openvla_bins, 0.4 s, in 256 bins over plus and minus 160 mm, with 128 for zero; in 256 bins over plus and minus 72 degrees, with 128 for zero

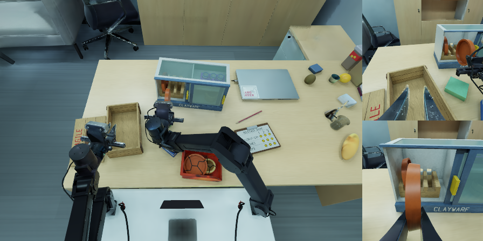R -66 -65 893, 11 -76 64, 99 10 -5, 15. L -273 25 766, 19 -73 66, 98 15 -12, 18. Camera 866, 2 -52 -85

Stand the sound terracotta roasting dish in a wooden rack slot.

128 128 128 128 128 128 0 127 128 128 129 128 128 56
